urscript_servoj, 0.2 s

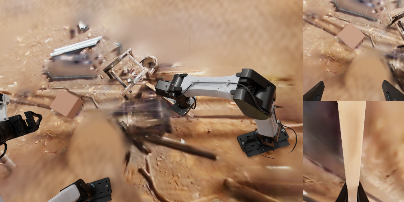R joints 50 119 86 -66 -3 16, 215 -130 29, -14 -10 -98, 55 -84 0, 15. L joints 12 76 97 -82 7 12, 281 439 310, 49 -2 -87, -3 -100 0, 94. Camera 3 -18 855, 35 3 -94, -28 -95 -14
servoj([0.8713, 2.0763, 1.4928, -1.1586, -0.0475, 0.2872]) # right
rq_move(214) # right
servoj([0.2096, 1.3339, 1.6940, -1.4293, 0.1210, 0.2015]) # left
rq_move(1) # left

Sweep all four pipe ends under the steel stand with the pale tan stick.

servoj([0.8460, 2.1784, 1.6471, -1.2610, -0.0499, 0.2541]) # right
rq_move(254) # right
rq_move(0) # left
